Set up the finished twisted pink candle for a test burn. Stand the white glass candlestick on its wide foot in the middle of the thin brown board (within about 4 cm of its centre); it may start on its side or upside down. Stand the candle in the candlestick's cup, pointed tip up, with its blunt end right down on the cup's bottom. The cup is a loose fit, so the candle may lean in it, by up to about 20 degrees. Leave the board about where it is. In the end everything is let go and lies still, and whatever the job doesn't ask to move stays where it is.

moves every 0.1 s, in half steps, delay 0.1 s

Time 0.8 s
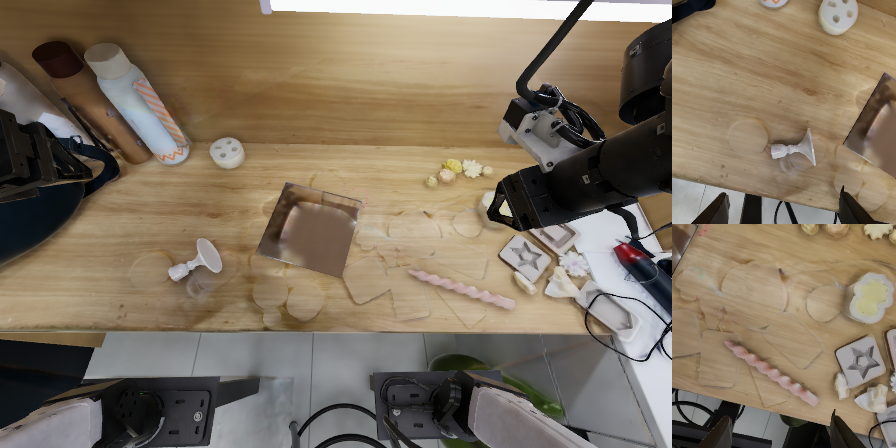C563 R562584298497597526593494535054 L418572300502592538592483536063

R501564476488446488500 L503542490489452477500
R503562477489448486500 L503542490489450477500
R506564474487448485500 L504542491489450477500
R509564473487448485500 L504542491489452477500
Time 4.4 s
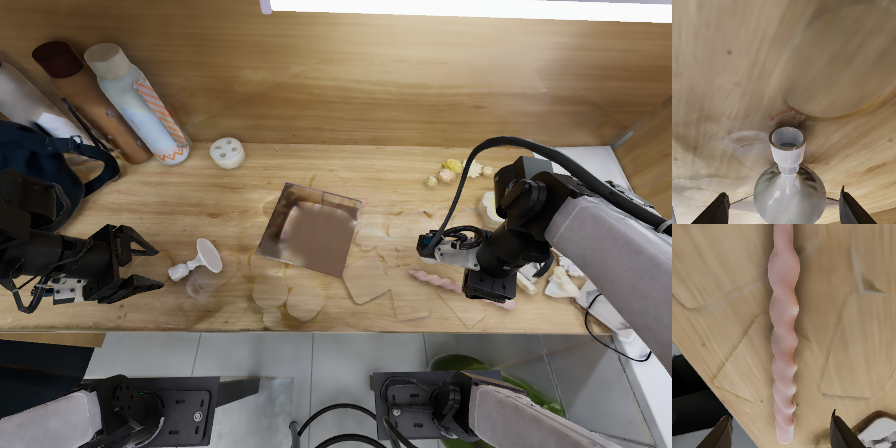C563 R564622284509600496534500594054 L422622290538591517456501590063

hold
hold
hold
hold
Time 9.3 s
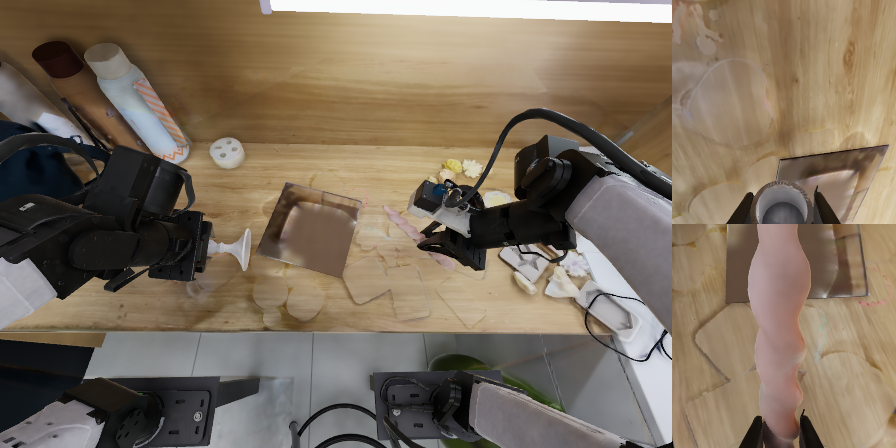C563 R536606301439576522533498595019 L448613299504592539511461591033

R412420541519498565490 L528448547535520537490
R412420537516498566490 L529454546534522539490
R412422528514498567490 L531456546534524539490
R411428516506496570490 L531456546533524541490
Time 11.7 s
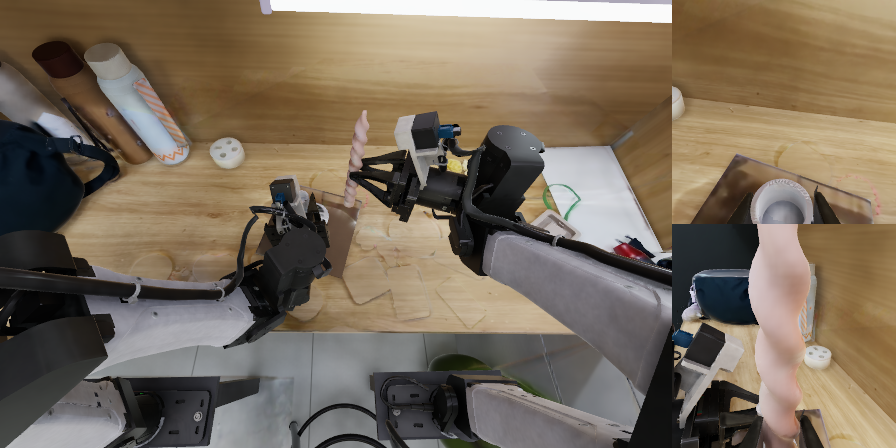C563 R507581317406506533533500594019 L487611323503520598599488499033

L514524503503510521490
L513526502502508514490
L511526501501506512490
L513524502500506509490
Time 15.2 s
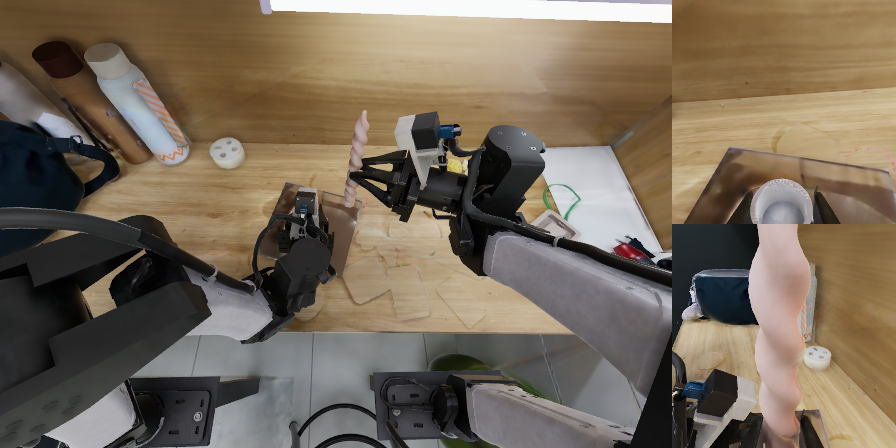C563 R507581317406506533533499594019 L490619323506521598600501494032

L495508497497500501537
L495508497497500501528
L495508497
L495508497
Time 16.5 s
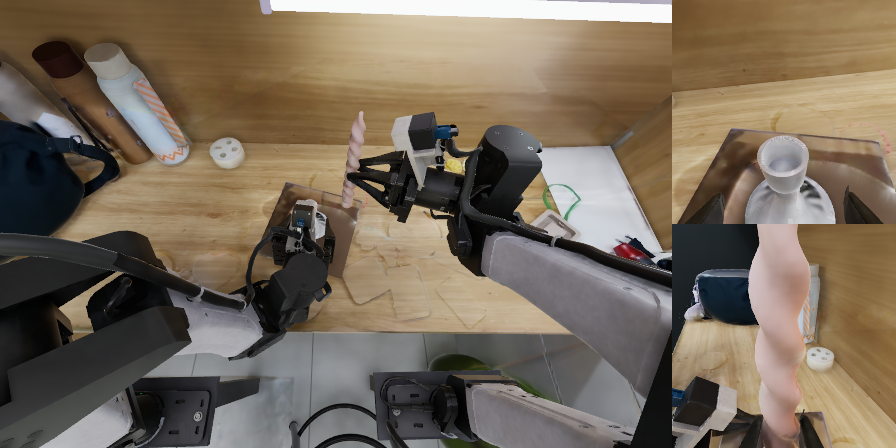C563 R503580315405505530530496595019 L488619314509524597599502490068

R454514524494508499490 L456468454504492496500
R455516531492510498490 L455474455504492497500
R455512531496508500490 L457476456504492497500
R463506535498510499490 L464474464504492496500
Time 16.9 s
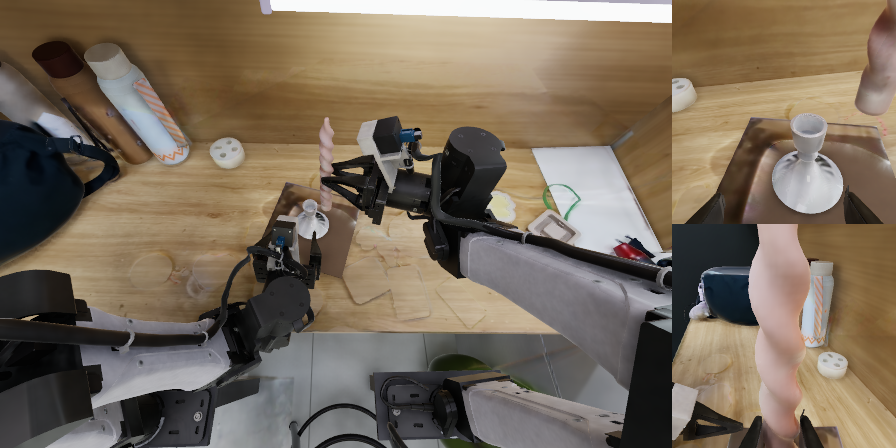C563 R494584315404507529529498596019 L482616306509524597599502490068

R477498533498510499490 L471480477506492496500
R481496533500508500490 L480484490505492498500
R484500532502508501490 L486490497503492499500
R483504530499506502490 L489488499504494497500
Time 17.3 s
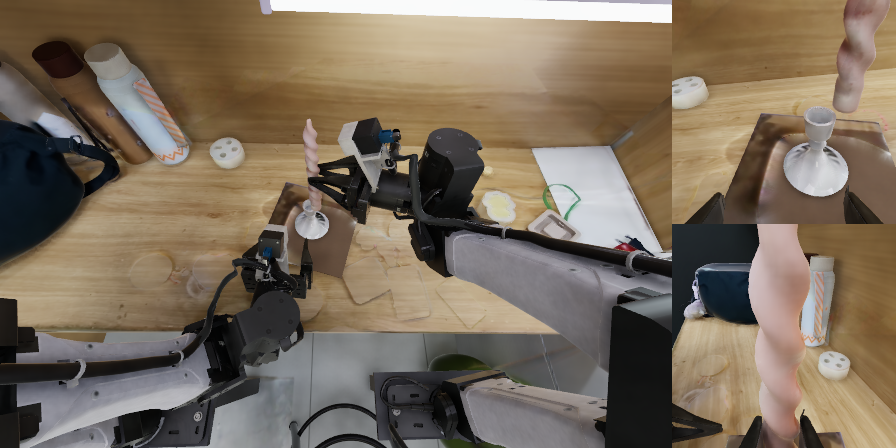C563 R491585317405508530530498595019 L480615303508524597600502491068

R484502528499506502490 L491486500504494496500
R485500526 L493488501504494497500
R485500526 L493488501504496497500
R483500525 L494490499504496497500
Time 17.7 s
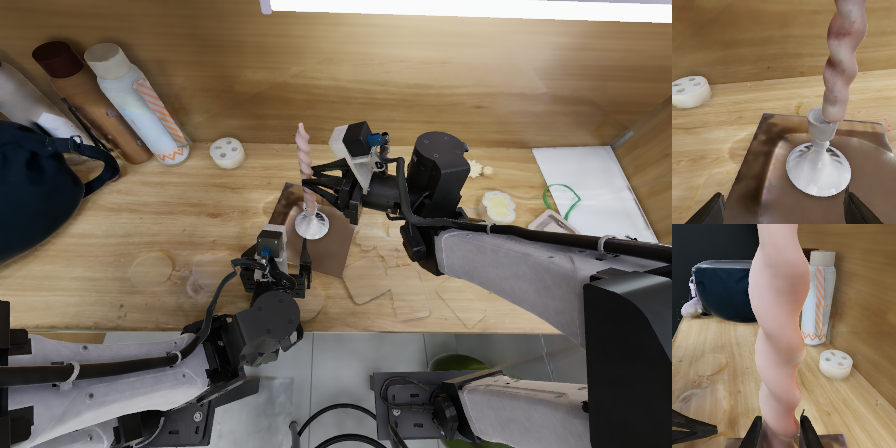C563 R488587317405509530530499595019 L479614303507523597600501493068

R488496525 L496494500
R493492523 L497496501
R497490523 L498498499
R497488523
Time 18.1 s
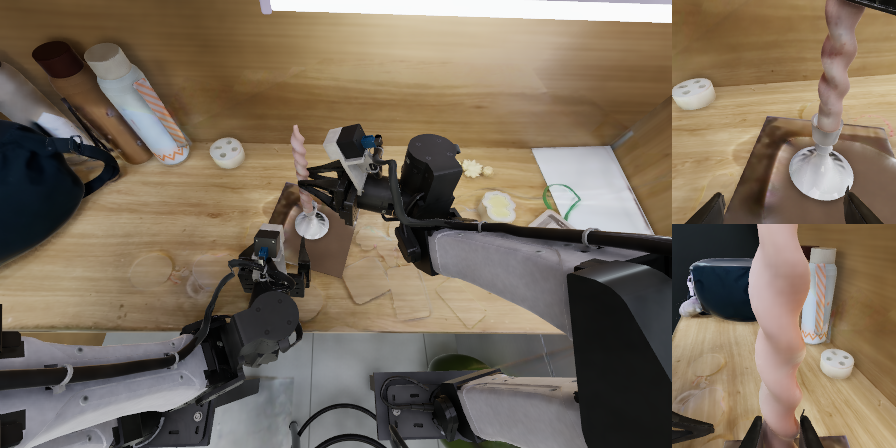C563 R487588318405509531531499595019 L478613303506522597600501494068

R496488522
R496490522
R498492517
R500496509
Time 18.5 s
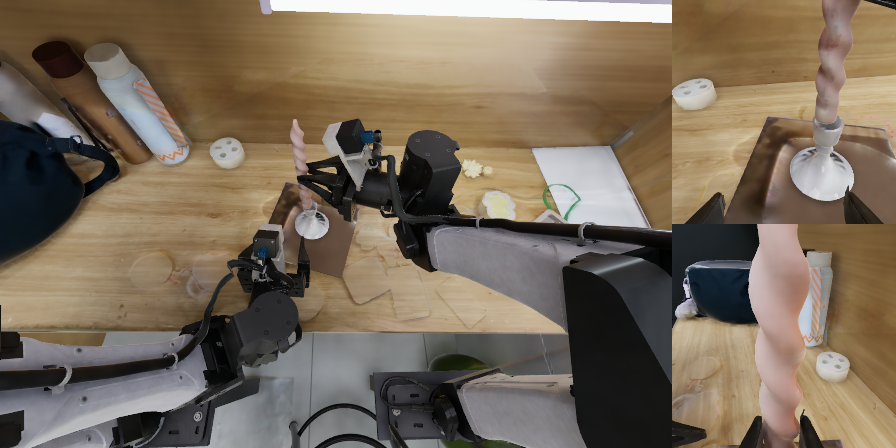C563 R487587320406508532532499595019 L478613303506522597600501494068

R500496504
hold
hold
hold
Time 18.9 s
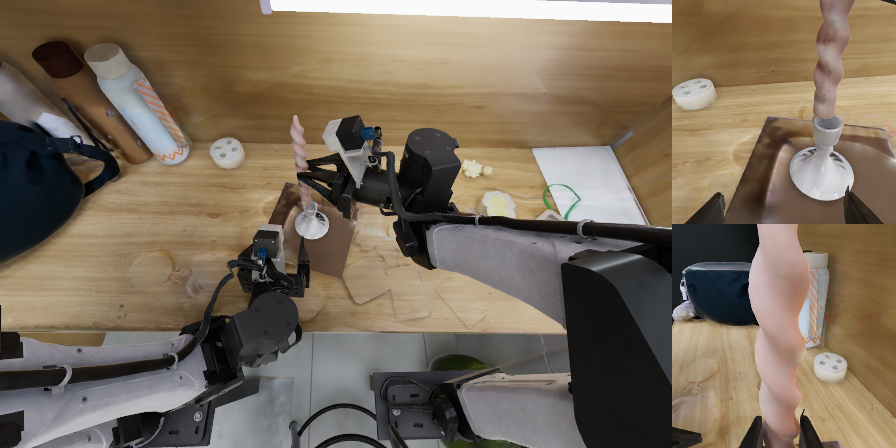C563 R487587321406508532533499595019 L478613303506522597600501494068

hold
R504506502
R508510502504500502490
R508510502
R512516499
R513522495496500503490
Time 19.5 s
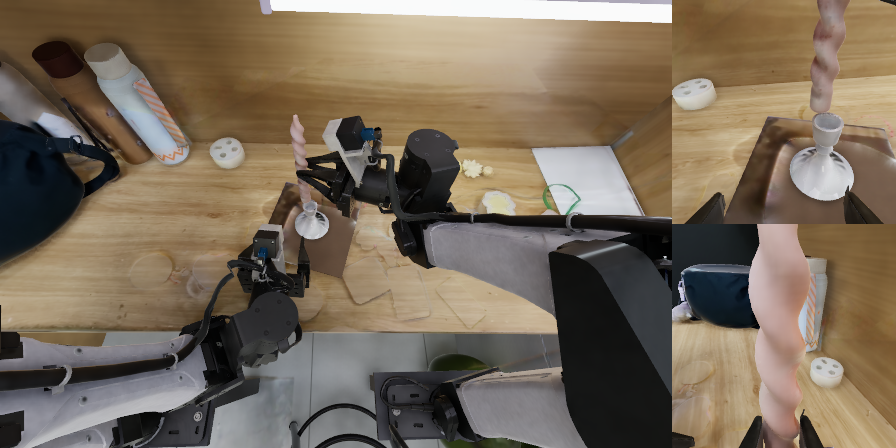C563 R486587321406506533533496594019 L478613303506522597600501494068

R518524495
R517530493492500503490
R514530489489498499490
R511526487489496499490
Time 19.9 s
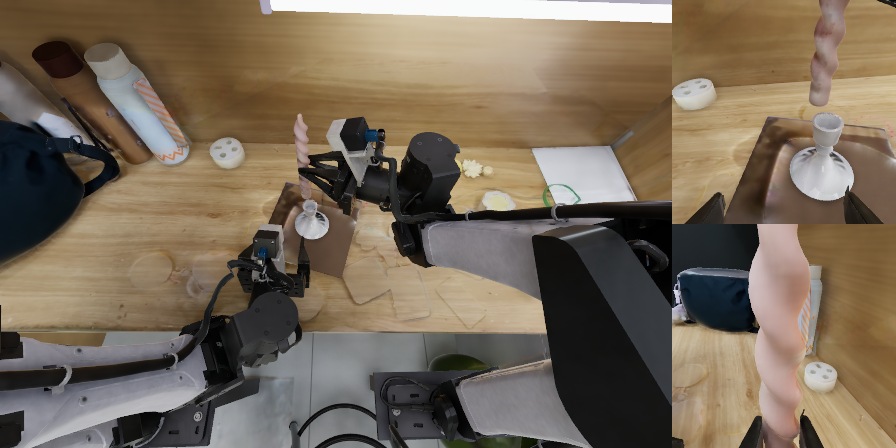C563 R487587323406503534534494594019 L478613303506522597600501494068

R511524487490498497490
R511524487490498497490
R511522487492498498490
R508516488494498499490
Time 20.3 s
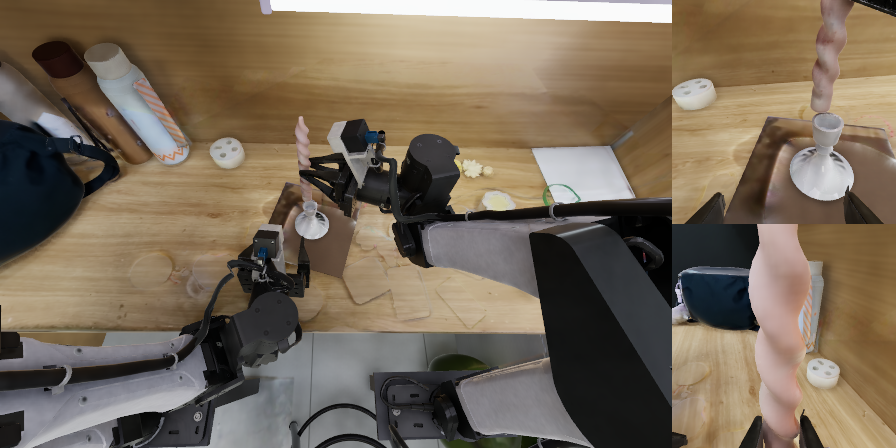C563 R488589322406504533533496594019 L478613303506522597600501494068

R504510491
R503504495
hold
hold
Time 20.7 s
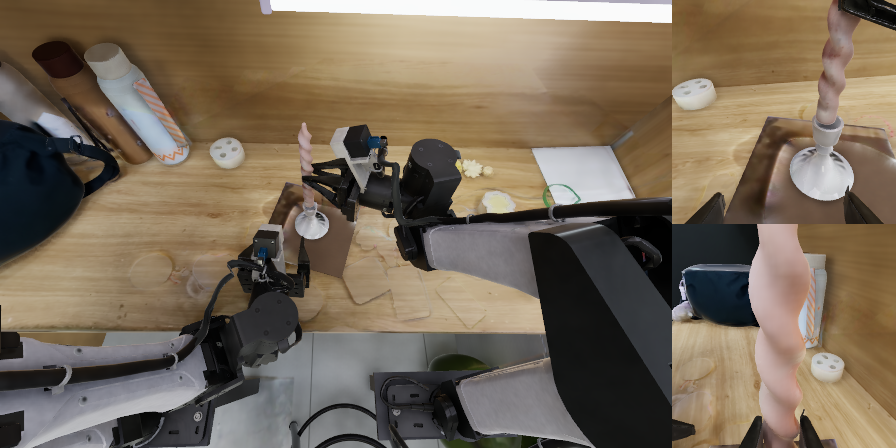C563 R489590321406505532532498595019 L478613303506522597600501494068

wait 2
R502496496
R501494494
R501494494
R500492496
R499488497
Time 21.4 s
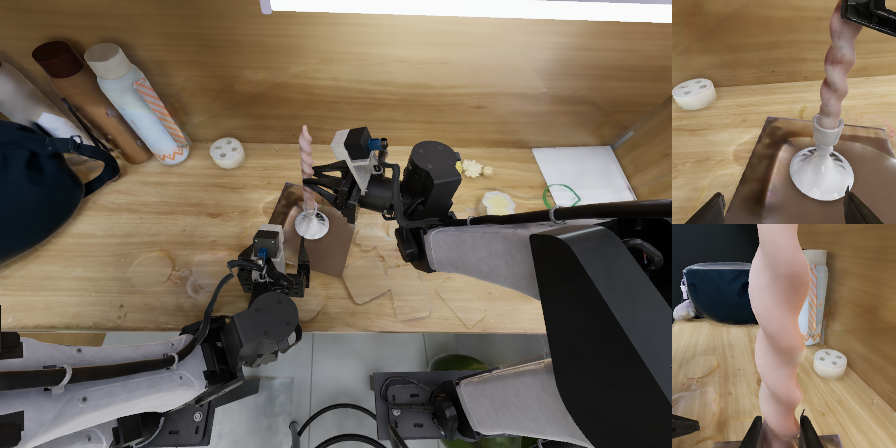C563 R489591320406506532532500595019 L478613303506522597600501494068

R499486497
R500486500
R500486500
R500488500
R499492502
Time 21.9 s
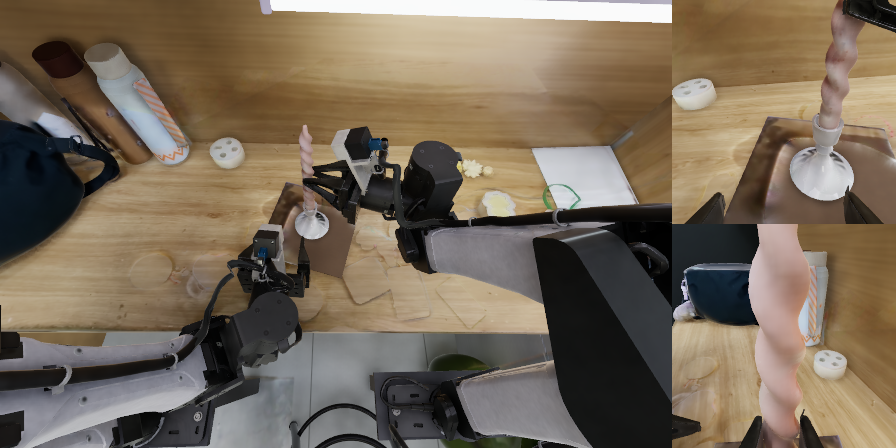C563 R489590320406505532532499595019 L478613303506522597600501494068

R499496502
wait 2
R499504502
R498510504498500499490
R498516504
R497520505494500499490
R497524505494500499490
R497530505492500498490
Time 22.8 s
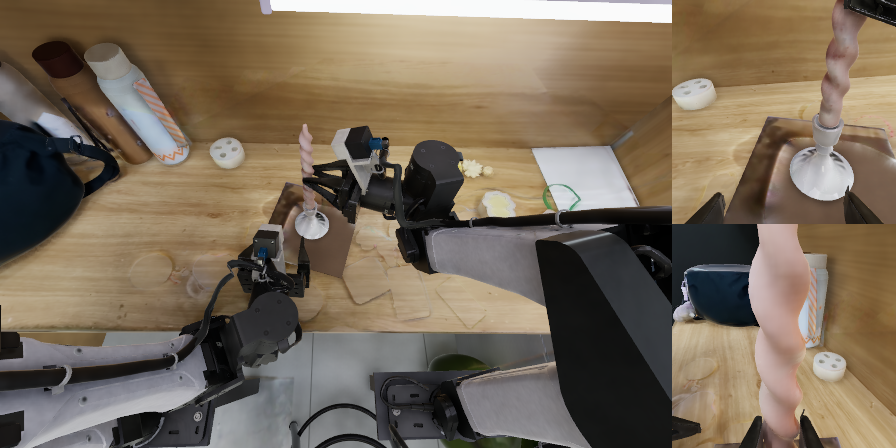C563 R489590320406505532532499595019 L478613303506522597600501494068

R499532506490500497490
R499530506492500498490
R497526505494500499490
R498522504494500499490
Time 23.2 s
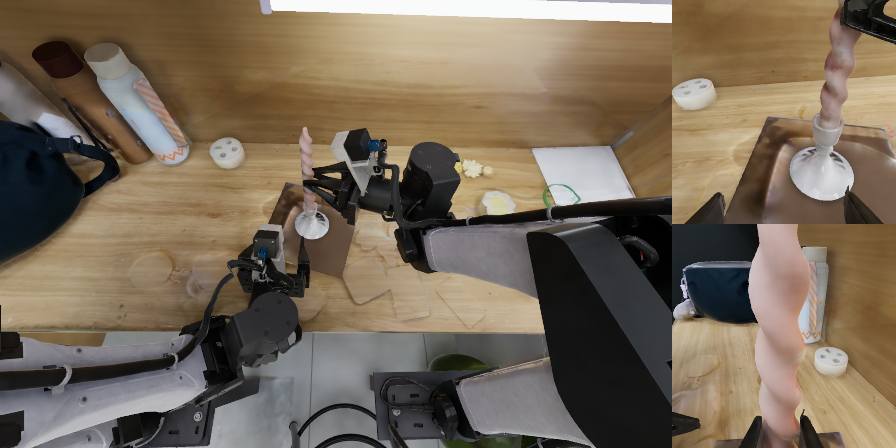C563 R489592320406506532532501595019 L478613303506522597600501494068

R498516504
R498516504
R498516504
R498514504
R499512502
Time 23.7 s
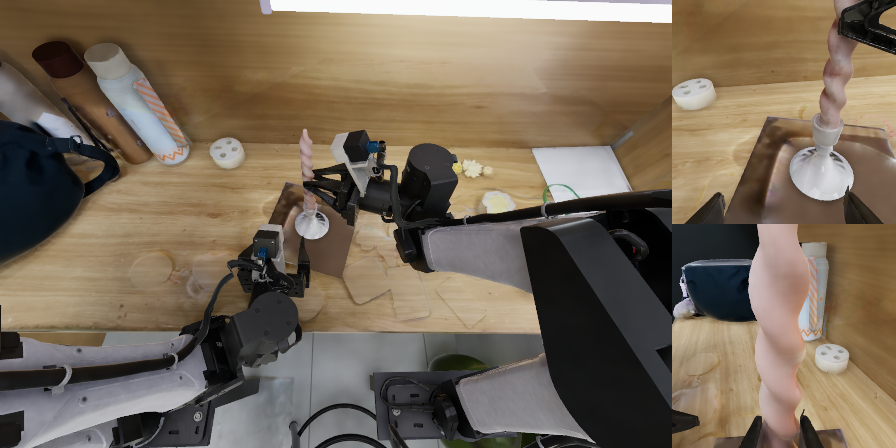C563 R489594321406507532532503595019 L478613303506522597600501494068

R499506502
hold
hold
hold
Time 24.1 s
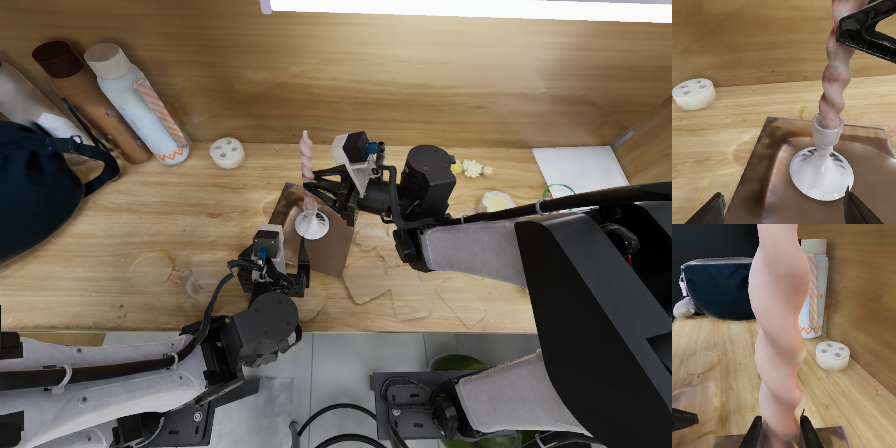C563 R489594321406507532532503595019 L478613303506522597600501494068

R500502500501500498540
R500502500501500498540
R500502500501500498538
R500500500501500498512
R500500500500500500505
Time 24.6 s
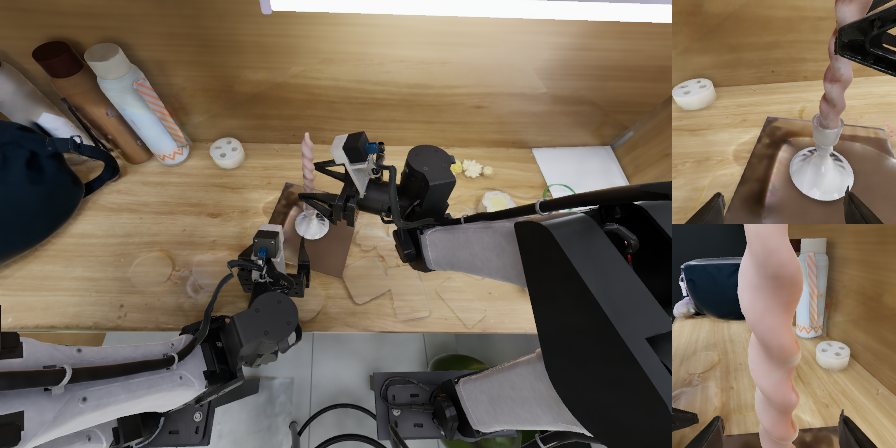C563 R489595321406508532532504595068 L478613303506522597600501494068

hold
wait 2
R518490495
R534484490
R555476480
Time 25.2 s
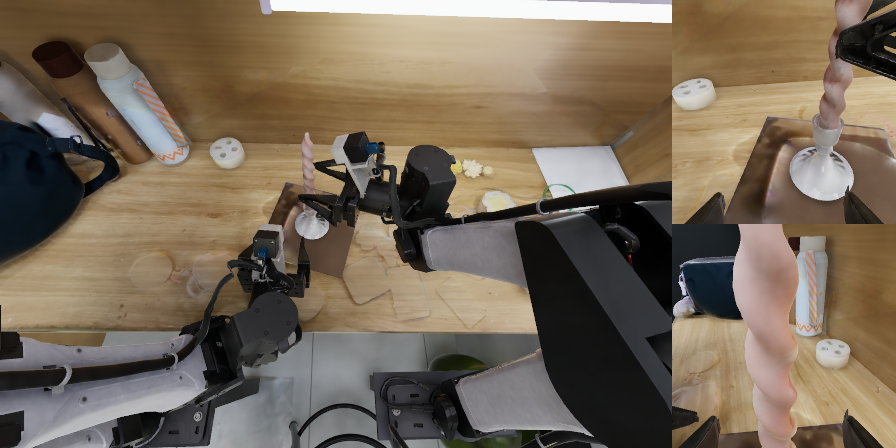C563 R491595322406508533534505594068 L478613303506522597600501494068

R558470469
R551472465506494501500
R540480464504492500500
R532486467503492499500
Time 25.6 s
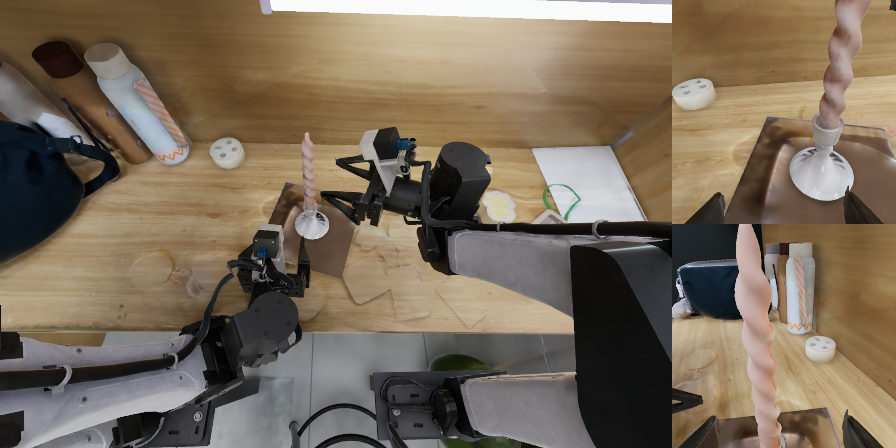C563 R500591320407508535535504593068 L478613303506522597600501494068

R526486470504492500500
R522486473504494500500
R519490476502494501500
R516490477502494501500
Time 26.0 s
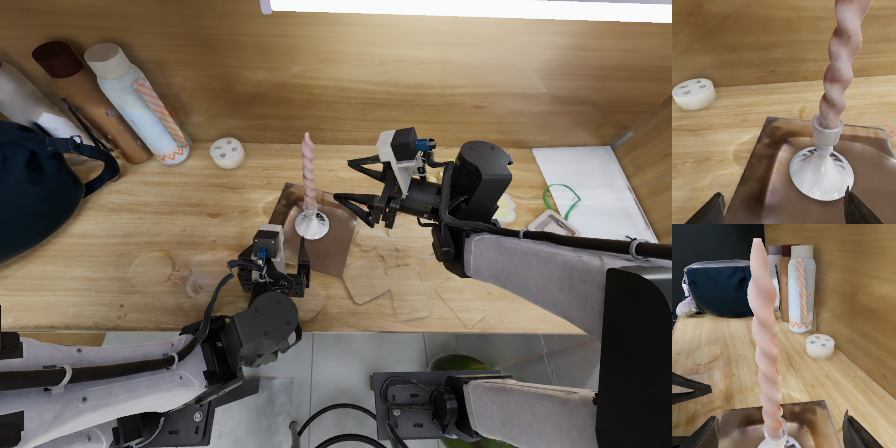C563 R504589318406508534535504594068 L478613303506522597600501494068

R516492477
R516492477
R513492478
R508494479
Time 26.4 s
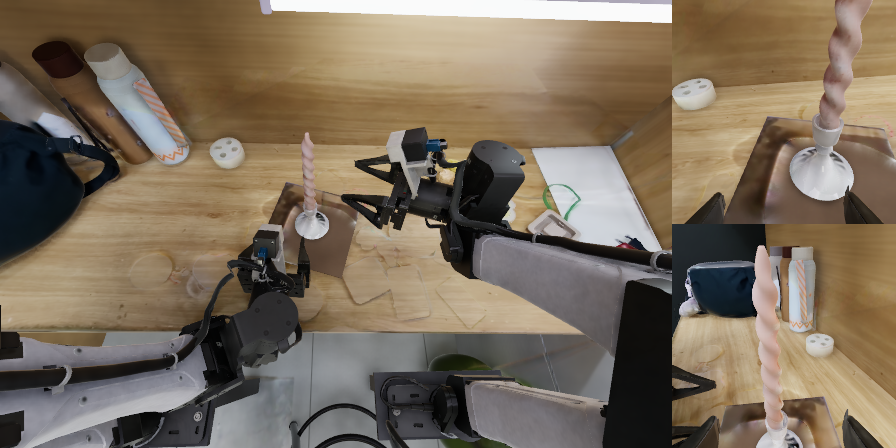C563 R507588317406508534534504594068 L478613303506522597600501494068

R504496482
R502498483
R501498485
R501498485
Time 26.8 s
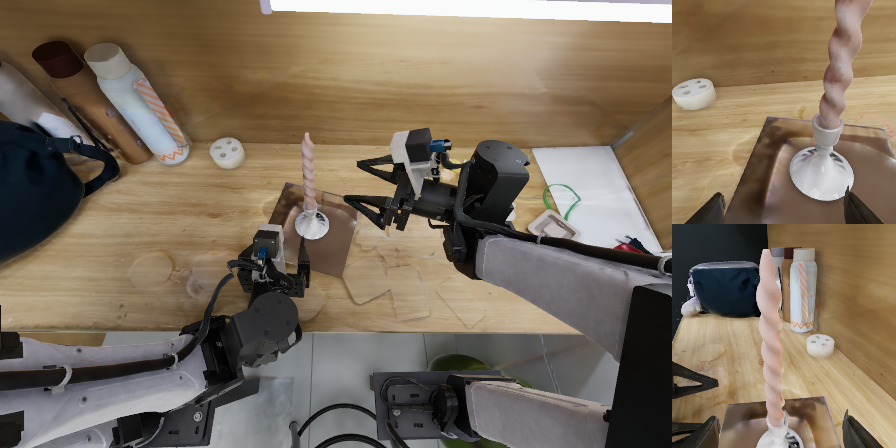C563 R507588316406508533534503594068 L478613303506522597600501494068

R501498485
R501498489
R501500494
hold
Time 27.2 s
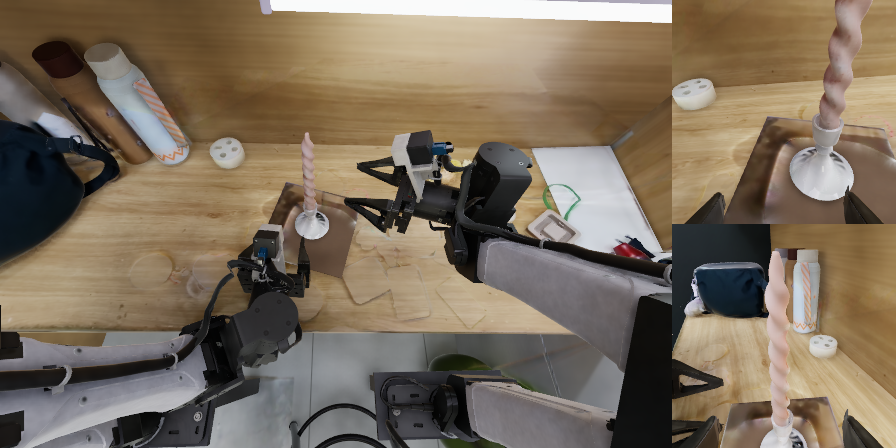C563 R507588315406507532532503595068 L478613303506522597600501494068

hold
hold
hold
hold
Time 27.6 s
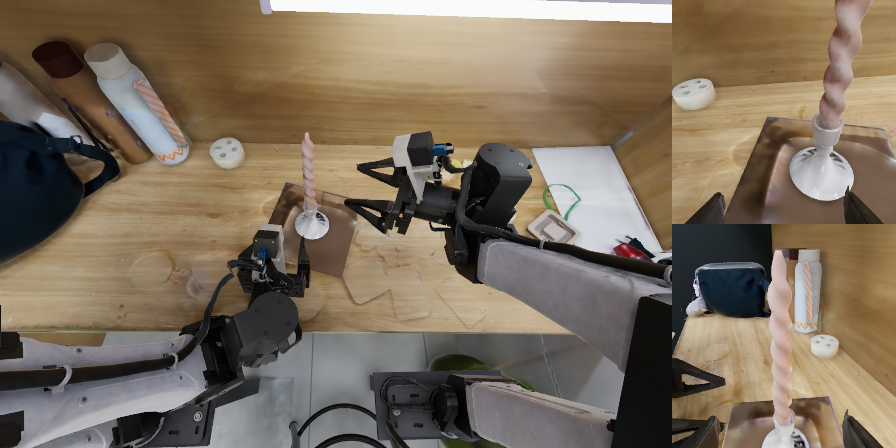C563 R507588314405507532532503595068 L478613303506522597600501494068

hold
hold
hold
hold
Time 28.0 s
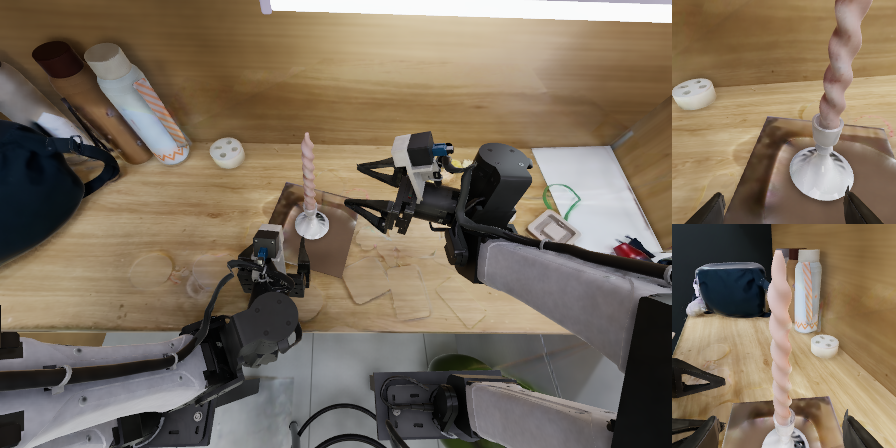C563 R507588314406507532532503595068 L478613303506522597600501494068

hold
hold
hold
hold
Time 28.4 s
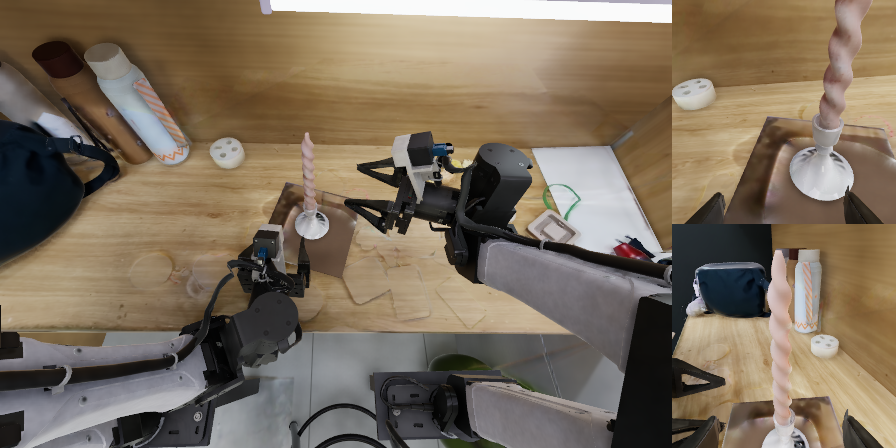C563 R507588314406507532532503595068 L478613303506522597600501494068

hold
hold
hold
hold
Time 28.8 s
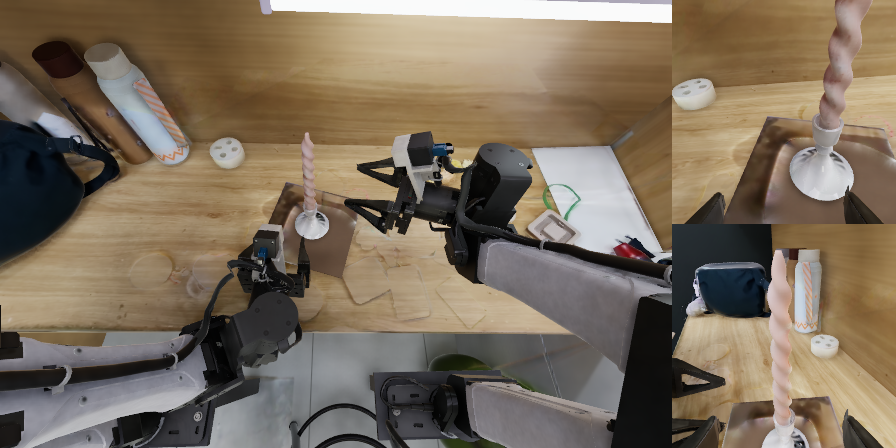C563 R507588314406507532532503595068 L478613303506522597600501494068

done
